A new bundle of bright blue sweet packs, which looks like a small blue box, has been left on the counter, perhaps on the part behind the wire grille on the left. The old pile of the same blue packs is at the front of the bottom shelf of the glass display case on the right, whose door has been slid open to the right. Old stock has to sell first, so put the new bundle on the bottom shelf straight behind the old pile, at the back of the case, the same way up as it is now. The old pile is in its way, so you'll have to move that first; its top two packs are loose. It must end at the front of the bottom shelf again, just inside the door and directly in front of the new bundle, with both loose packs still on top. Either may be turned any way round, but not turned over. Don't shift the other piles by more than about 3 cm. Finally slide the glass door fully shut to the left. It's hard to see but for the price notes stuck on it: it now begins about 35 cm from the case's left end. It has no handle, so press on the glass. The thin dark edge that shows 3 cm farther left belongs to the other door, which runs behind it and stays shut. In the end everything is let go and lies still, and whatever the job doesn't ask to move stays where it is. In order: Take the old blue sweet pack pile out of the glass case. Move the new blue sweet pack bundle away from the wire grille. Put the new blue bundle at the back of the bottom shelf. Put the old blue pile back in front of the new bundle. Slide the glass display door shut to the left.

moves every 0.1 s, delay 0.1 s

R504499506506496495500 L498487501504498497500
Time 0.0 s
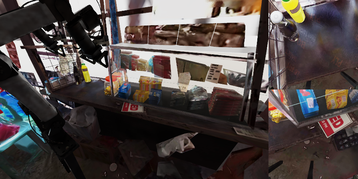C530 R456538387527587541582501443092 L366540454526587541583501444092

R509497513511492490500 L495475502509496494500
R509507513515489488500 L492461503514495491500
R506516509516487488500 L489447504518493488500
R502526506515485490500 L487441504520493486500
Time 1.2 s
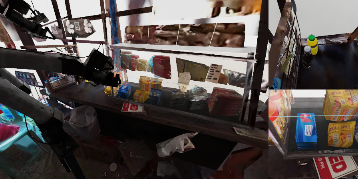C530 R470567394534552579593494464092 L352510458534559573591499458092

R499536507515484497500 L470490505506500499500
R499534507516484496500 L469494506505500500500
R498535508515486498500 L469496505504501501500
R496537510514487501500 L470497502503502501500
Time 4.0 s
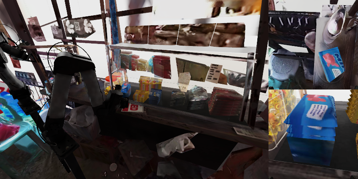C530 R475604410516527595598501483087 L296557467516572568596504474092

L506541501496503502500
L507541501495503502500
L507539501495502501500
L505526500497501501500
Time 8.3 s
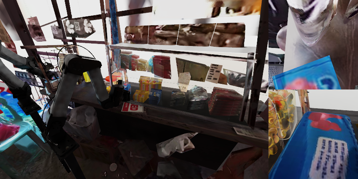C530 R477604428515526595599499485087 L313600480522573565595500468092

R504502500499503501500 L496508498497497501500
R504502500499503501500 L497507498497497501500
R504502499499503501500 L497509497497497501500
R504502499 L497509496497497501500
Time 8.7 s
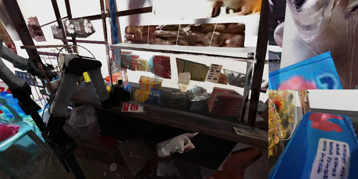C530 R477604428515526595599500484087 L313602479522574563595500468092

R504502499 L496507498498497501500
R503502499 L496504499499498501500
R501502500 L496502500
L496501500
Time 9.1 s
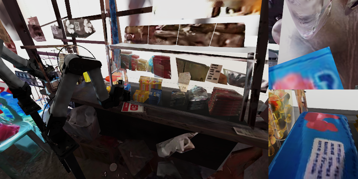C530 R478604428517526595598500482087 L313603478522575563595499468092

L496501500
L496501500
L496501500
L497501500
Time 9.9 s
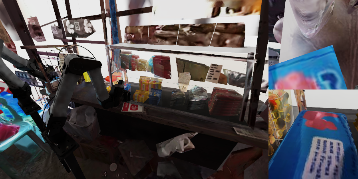C530 R478604428518527595598500482087 L312604478520576562595500469092

hold
R500500500500499500460 L500500500500500500460
R500500500500499500460 L500500500500500500460
R500500499500499500460 L501500500500500500460
R500500499500499499460 L501498501500500500460
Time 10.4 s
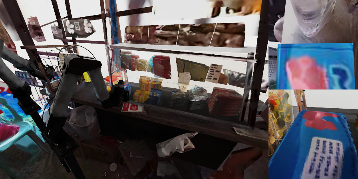C530 R478604428517527595598500482069 L312604478520576562595500470061

R500500499500500500460 L500498501500500500460
L500498501500500500460
R497488495508499498490 L499478500503503500490
R495477491517498497490 L498459500505506500490
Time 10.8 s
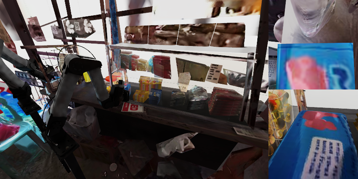C530 R478604429518525595598499482069 L312604477520577560595499470061

R491471487517497498490 L498447501508509500490
R490474483511497503490 L496441507513511501490
R491478476505498503490 L495442503513513501490
R491477472503498500490 L495447498512513501490
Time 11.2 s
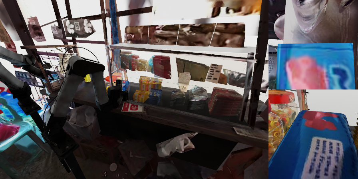C530 R476599425516513598599501484069 L311593473524578558594496465061

R492472472504498497490 L495450499512513501490
R492472476503498495490 L497453501513512502490
R493479482503498496490 L500463505512510502490
R496482486502499496490 L498467506511508502490
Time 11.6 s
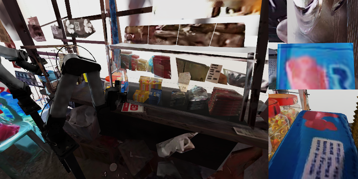C530 R474596418515512598599502485069 L309584470529576559591498459061

R499485487502500496490 L496470505509506501490
R501485486502501496490 L494471505508505501490
R501485487502502496490 L495473506508505502490
R500485488502502497490 L496475506508505502490
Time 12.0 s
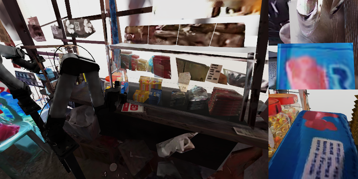C530 R475596415516513598599503484069 L307579469529575559590499457061

R500485490502501497490 L497479506507505501490
R500485492502501496490 L496483506506504500490
R499485493502500496490 L495487507504502499490
R498485495502500496490 L495488507504502499490
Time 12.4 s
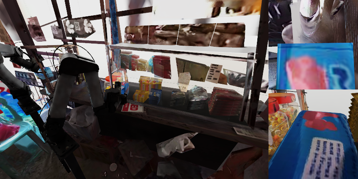C530 R475596414516514598598504483069 L305578469530575559590499457061

R499485495502500495490 L497487507505502499490
R499484495502500495490 L498486507506503500490
R499484495502500495490 L500485507506503500490
R499487496502500496490 L500485507506503500490
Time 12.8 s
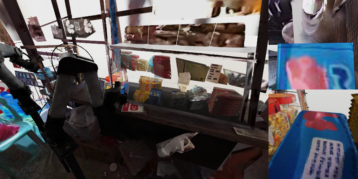C530 R475594413517512598599502483069 L304579469530575559590498457061

R499494498 L500485507506503500490
R499499499 L500485507506503500490
L500488505505502500490
R500498500 L501493503503502500490
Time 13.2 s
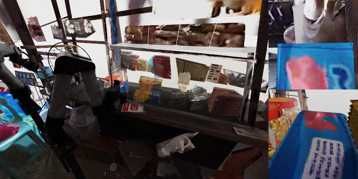C530 R475593413516512598599501483069 L304576470531573561590499456061

L501496501
L500498501
hold
hold
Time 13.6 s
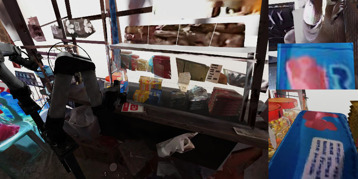C530 R475592413516511598599501483069 L305575471532572562589500454061

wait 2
R494501489498498501490 L501486495501499499490
R486502478496496503490 L502471491503498499490
R481502471495494503490 L502459490506498499490
R476498468495493502490 L501454493507497499490
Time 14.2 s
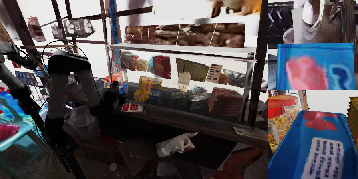C530 R472593406516516597598505483069 L305569468531572562590499457061

R473496467496492502490 L499456495506496497490
R472493467496492500490 L498459497504495496490
R467487476497491498490 L497459499504494495490
R462480484498491495490 L496458501504494494490
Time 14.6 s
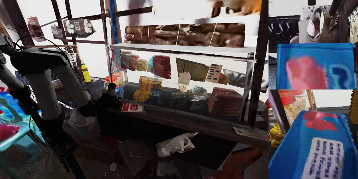C530 R465592394512525596598512485068 L304554467529567568592500460061

R464478490499491493490 L495464502502494493490
R466480498499492494490 L497464502503494494490
R467483505499493497490 L499462501504494495490
R465485510498494500490 L500458500506493495490
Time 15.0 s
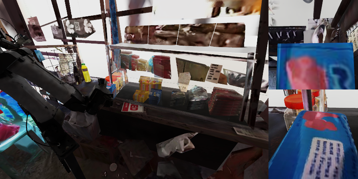C530 R454583392508526596599505491068 L302540467528563572594498466061

R465488516498495501490 L499457500506493494490
R467490519498498501490 L500459500505493494490
R470493520498500503490 L500459501505493494490
R473499524498502505490 L501460500504493494490
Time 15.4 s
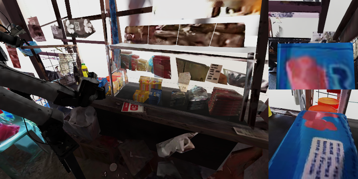C530 R441576398502524597600497499068 L301525467524556579596499471061

R476505528498504506490 L502461499504492495490
R478510529497505507490 L502462500503491495490
R481512530497507508490 L507464497503491496490
R483511531497507507490 L510466495503490497490
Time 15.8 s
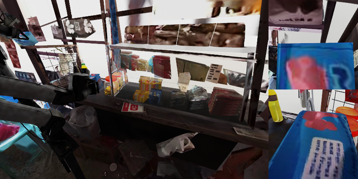C530 R429575408497521598600495504068 L302509467519550585598500478061

R484514532497507507490 L513467493504490497490
R485515533497507506490 L516473492504490498490
R486514535498506505490 L519479490503490498490
R487513536498506504490 L520481489504489499490
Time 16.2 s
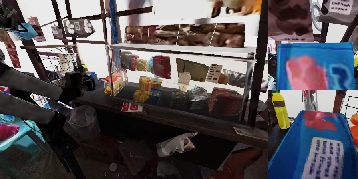C530 R420577419494519598600497506068 L311499465518544588598501480061

R490516538498505504490 L518486491502489498490
R493516541498505503490 L516493495500488497490
R494517543498504503490 L513498499499487497490
R495521542497504502490 L515504502497488498490
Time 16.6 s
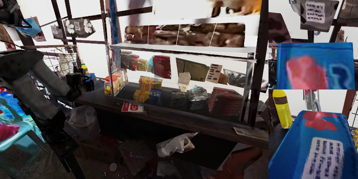C530 R415583429494522597600499506068 L324494460522541588597500475061

R497523542497504501490 L516507505496488499490
R499525541497504501490 L519509507495488500490
R499525539499503501490 L521509505496489501490
R497525537 L522506502498490500490
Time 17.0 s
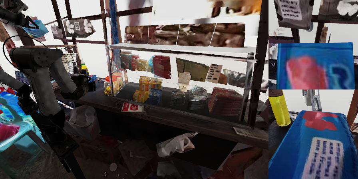C530 R414591440495524597600499505068 L337497460527547584596499471061

R496526536499501501490 L522502499500491500490
R497528529 L522504499501491499490
R499528523498501501490 L524506501501492499490
R499530518 L524509501501492499490
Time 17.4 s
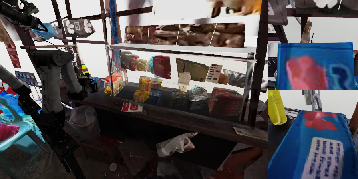C530 R414600448495525597600499506068 L351500458530551581594498467061

R498526513497501501490 L521514500501493498490
R498520509 L518517498501494497490
R497512507 L514526499500493498490
R498508508 L511533501500493499490
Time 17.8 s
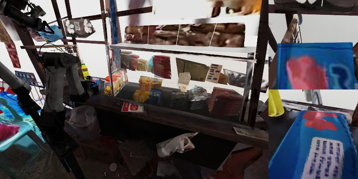C530 R414605449494527596600500506068 L361505456533552579594494465061

R498506508 L508535502499493500490
R498506508 L506539504499493501490
R497505508 L505541505498493501490
R498506507 L504543505498493501490
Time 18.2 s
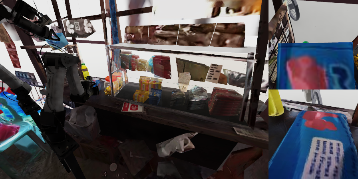C530 R414606450494527596600500506068 L366518456532555577594492467061

R498505505 L503543505498493502490
R499505502 L502544506498493502490
R499505500 L502545506498493502490
R500505499 L503545506497493504490
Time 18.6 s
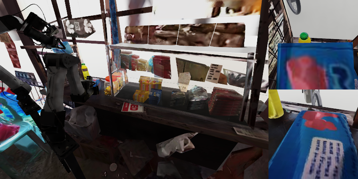C530 R413606452495526597600500505068 L370532458529559576595492470061

R500505499 L503545507497494505490
R500505499 L506545508497494506490
R499504499 L505550507497494506490
R499504499 L503552507497494505490
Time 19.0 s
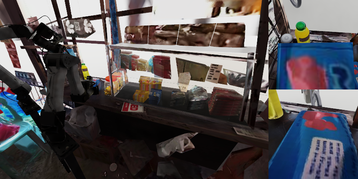C530 R413606452495526597600501505068 L374545459526563573596493472061

R500504498 L501551506497493504490
R500504499 L500550506497493504490
R499504499 L499551507498492504490
R499504498 L498551506498492505490
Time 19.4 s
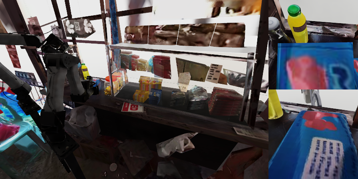C530 R413606452495526597600501505068 L377559461524567570596493474061

R500504499 L496552506498492505490
R500504499 L496552506498493504490
R500503499 L496551506497493504490
R500503499 L495552506497493505490
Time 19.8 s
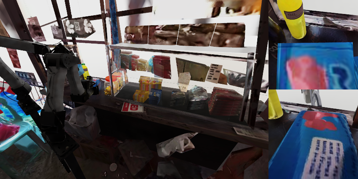C530 R413606452495526597600501505068 L380574462522570568597493477061

R500503499 L495552505497493505490
R500503499 L494552505497493505490
R499503499 L491537503499493505490
R500503499 L491533503500494505490
